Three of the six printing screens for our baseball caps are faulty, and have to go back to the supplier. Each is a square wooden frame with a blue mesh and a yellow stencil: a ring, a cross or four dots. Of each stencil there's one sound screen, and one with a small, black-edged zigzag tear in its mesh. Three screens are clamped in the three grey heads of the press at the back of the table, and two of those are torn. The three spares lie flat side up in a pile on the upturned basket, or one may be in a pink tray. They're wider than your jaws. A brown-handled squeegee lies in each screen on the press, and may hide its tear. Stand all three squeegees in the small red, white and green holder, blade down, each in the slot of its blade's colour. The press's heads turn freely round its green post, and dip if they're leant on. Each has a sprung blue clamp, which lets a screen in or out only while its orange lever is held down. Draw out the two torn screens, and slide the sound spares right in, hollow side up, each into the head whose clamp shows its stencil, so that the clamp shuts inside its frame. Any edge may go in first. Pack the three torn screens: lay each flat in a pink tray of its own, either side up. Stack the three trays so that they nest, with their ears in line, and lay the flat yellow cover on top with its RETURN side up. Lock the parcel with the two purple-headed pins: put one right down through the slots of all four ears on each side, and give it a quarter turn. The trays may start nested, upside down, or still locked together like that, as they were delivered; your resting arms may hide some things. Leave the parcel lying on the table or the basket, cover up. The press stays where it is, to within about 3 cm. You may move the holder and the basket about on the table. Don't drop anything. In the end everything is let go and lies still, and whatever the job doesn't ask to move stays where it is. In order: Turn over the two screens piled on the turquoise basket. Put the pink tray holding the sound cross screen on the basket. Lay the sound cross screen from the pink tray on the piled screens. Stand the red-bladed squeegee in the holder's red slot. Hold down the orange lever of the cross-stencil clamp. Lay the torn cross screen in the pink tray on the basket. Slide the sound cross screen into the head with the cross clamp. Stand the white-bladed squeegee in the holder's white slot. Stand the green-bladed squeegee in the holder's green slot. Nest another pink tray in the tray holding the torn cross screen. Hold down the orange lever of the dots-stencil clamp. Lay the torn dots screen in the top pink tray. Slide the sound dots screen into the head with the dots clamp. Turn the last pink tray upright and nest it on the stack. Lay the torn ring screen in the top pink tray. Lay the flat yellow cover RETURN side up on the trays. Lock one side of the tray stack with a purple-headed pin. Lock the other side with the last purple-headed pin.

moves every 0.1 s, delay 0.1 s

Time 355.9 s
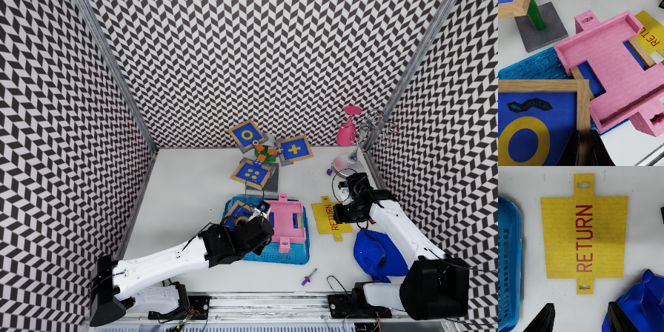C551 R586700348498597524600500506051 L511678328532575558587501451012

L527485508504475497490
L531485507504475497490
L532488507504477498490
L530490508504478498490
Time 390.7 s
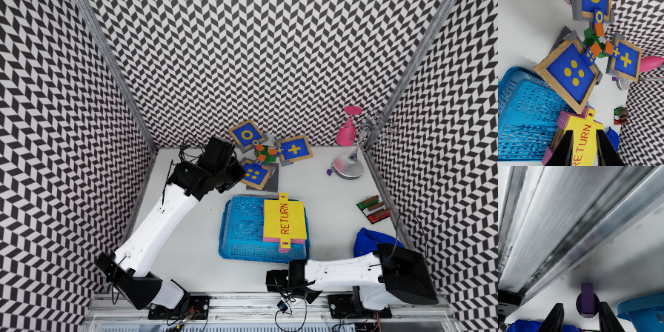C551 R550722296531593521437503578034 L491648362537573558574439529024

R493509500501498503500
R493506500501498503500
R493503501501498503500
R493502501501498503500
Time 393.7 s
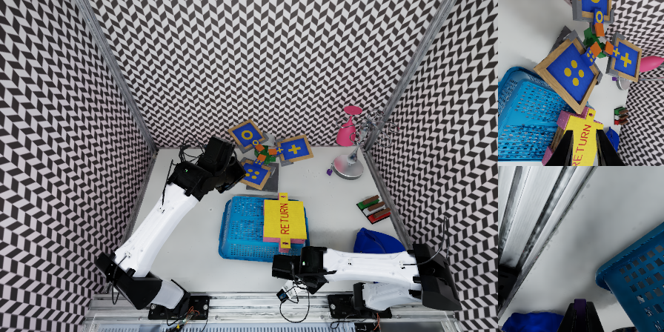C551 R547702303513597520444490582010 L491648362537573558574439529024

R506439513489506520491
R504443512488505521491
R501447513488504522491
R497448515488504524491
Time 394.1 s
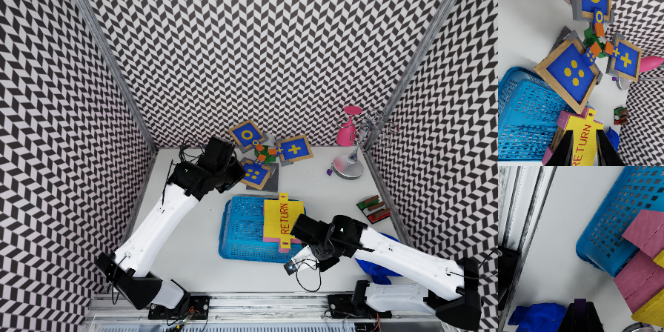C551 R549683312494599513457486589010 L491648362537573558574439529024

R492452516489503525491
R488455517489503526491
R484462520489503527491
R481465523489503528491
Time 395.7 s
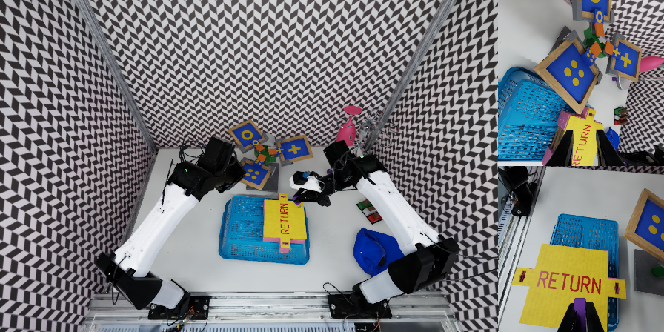C551 R534661349425567500497496600010 L491648362537573558574439529024

R482490530497505521491
R483490529498505519491
R486491525498504517491
R489489521499503515491
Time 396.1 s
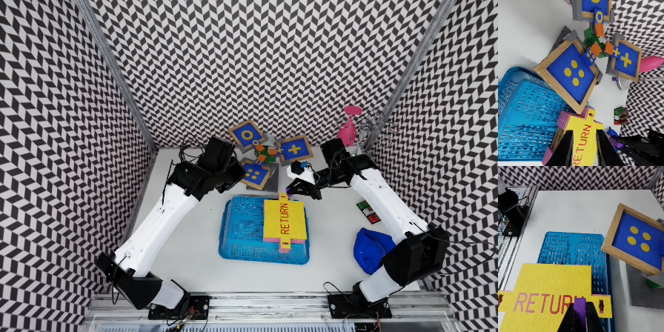C551 R530662356418557502503500600010 L491648362537573558574439529024

R492491517500502513491
R496494514500502511491
R497496512500501510491
R498497512500501510491
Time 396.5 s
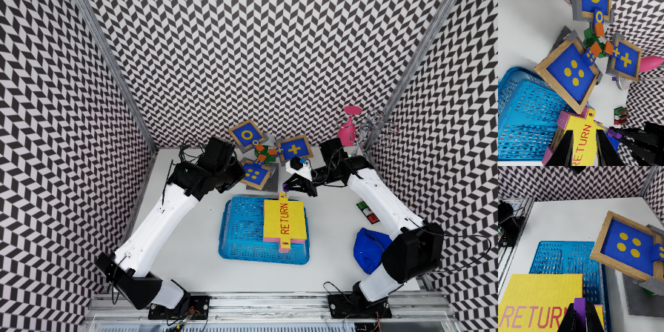C551 R529663360415552504506501600010 L491648362537573558574439529024

R499497512500500509491
R499497511500500509491
R499495509500500508491
R499493506501500507491
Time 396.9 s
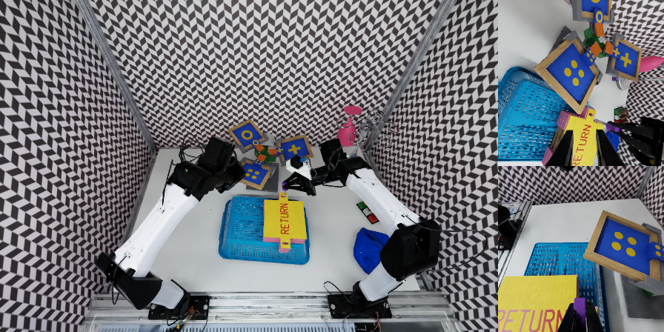C551 R529664362413550505507502600010 L491648362537573558574439529024

R499492504501499507491
R499492503501499506491
R499492503501499506491
R500493503500499506491
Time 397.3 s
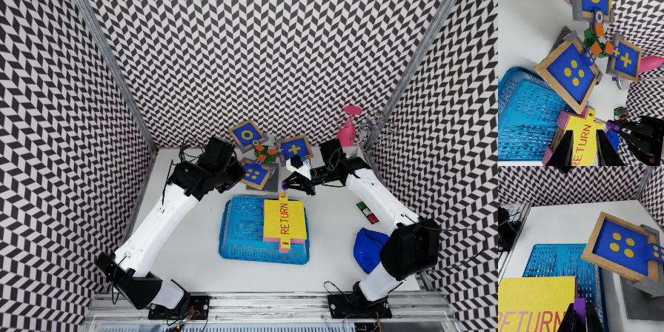C551 R528664363413548505507502600010 L491648362537573558574439529024

R500494502500499505491
R500496501500499503491
R499498500
hold
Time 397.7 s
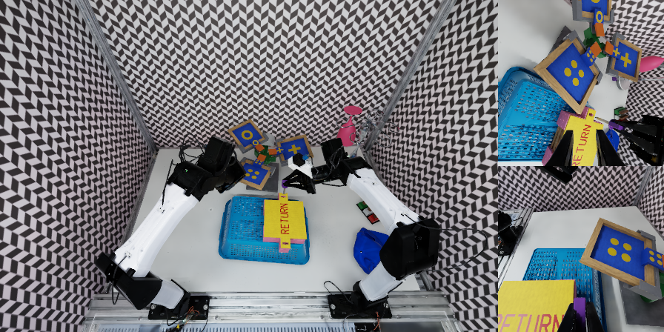C551 R528662363411545505506502600010 L491648362537573558574439529024

hold
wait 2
R501504501
R501507501
R501510501
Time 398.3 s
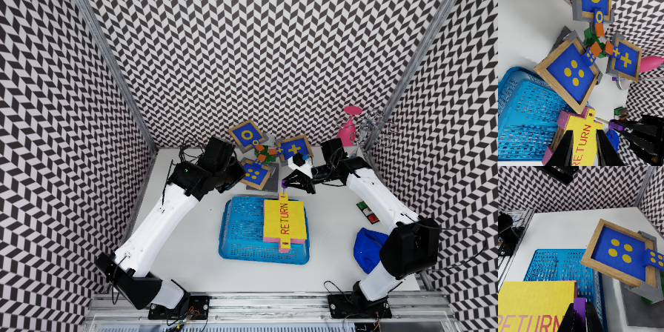C551 R528663363411544504506502600010 L491648362537573558574439529024

R502511501
R502510502
R501510502
R501509502
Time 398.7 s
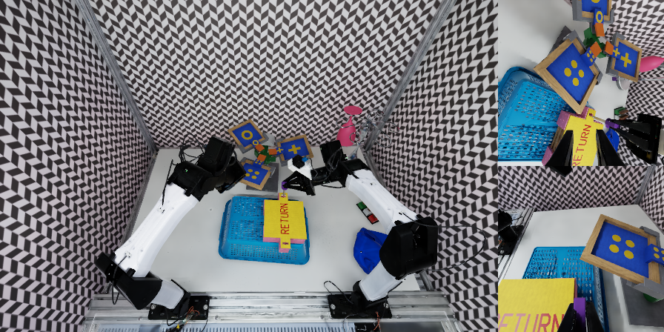C551 R528666363411545504506503600010 L491648362537573558574439529024

R501507501
R501504501
R501502501
hold
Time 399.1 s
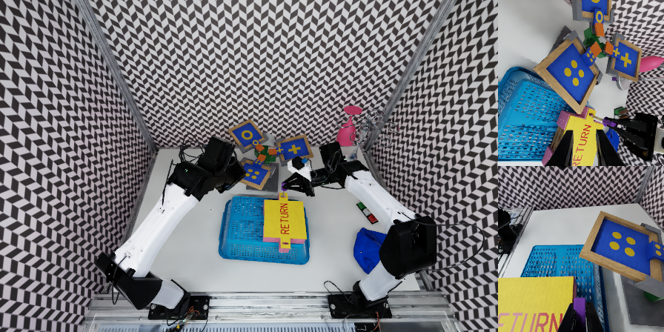C551 R528667364411545504506503600010 L491648362537573558574439529024

hold
hold
hold
hold
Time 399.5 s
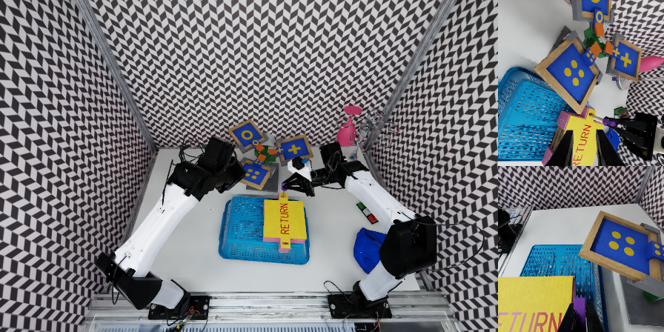C551 R529667364411545504506502600010 L491648362537573558574439529024

hold
hold
R500501500
R500503500
R500504500
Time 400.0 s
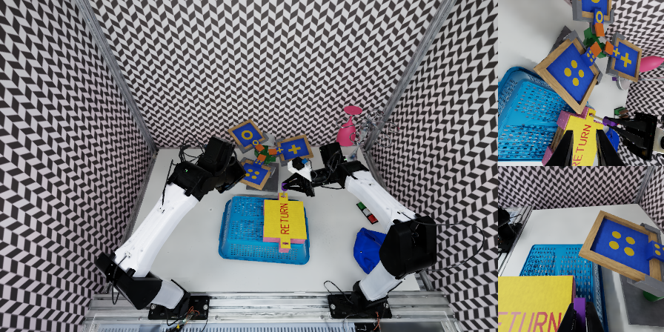C551 R529668364411545504506502600010 L491648362537573558574439529024

R500505500
R500504501
R501504501
R501505500
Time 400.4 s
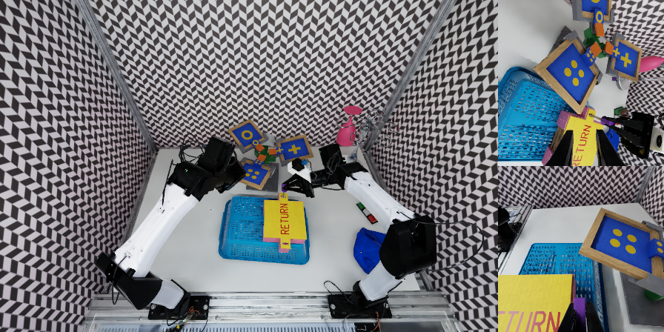C551 R529669364411545504506502600010 L491648362537573558574439529024

R501508500
R501510499
R501512499
R501510500
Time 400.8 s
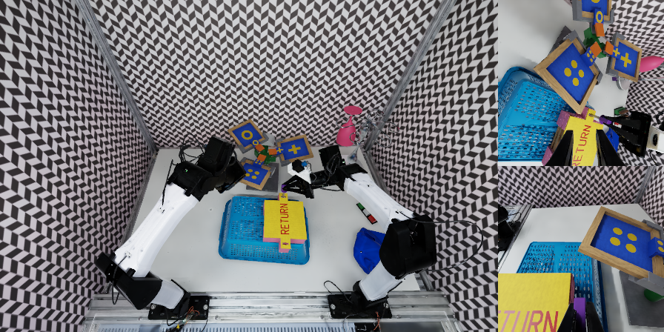C551 R529671364410544504505501600009 L491648362537573558574439529024

R500509500
R500509500
R500509500
R500510500
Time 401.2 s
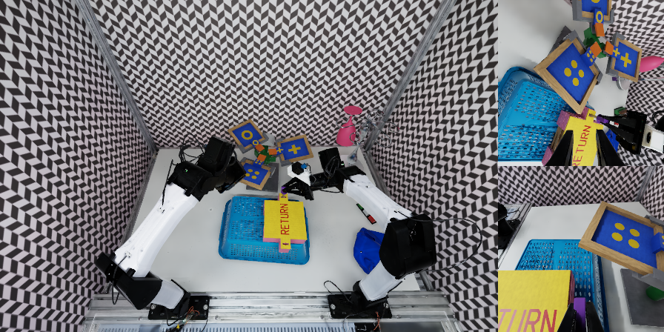C551 R529673364410544505505501600010 L491648362537573558574439529024

R500511500
R501511500
R501512499
R501511500
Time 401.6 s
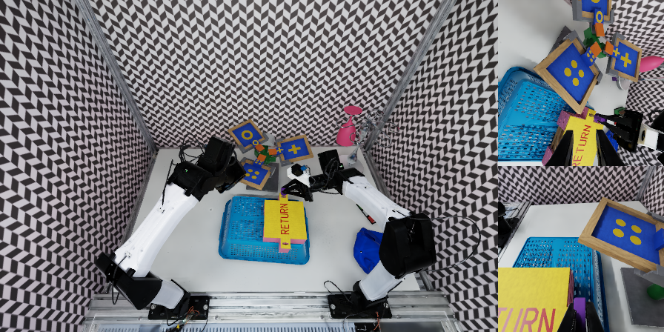C551 R529676364410544505505501600010 L491648362537573558574439529024

R500510500
R500510500
R500511500
R500510500
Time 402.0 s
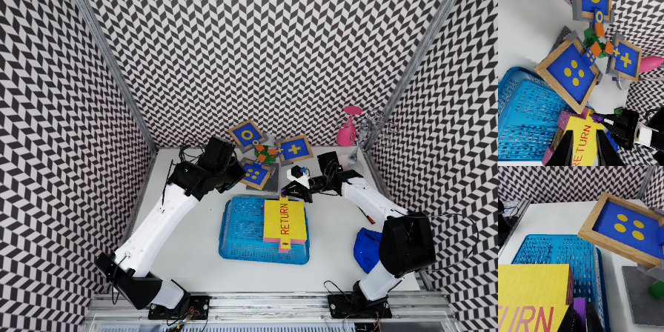C551 R529678364410544505505500600010 L491648362537573558574439529024

R501512499
R501512500
R501511500
R500508500
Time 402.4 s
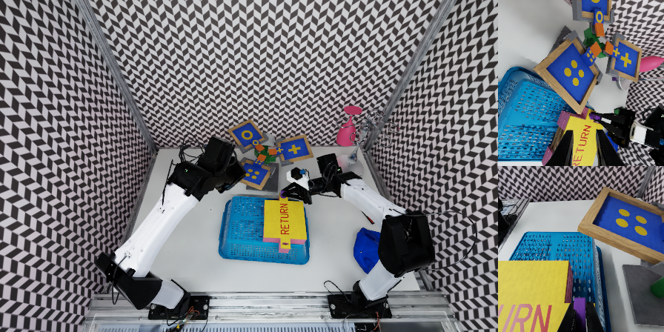C551 R529681364410544505505501600010 L491648362537573558574439529024

R500505500
R500503500
R500503500
R500503500
R500503500
R500503500
R500503500
R500503500
R500503500
R500503500
R500503500
R500503500
R500503500
R501503500
